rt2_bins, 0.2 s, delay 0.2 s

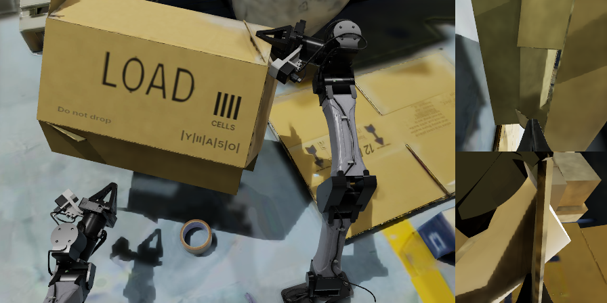R 508 -271 523, 52 85 12, -5 -11 99, 4. L 367 166 246, 85 -53 -3, 2 -2 100, 0. Camera -92 -17 1061, 50 -14 -85, -28 -96 0

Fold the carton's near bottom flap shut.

0 128 128 128 128 128 128 255 139 123 148 123 121 130 254
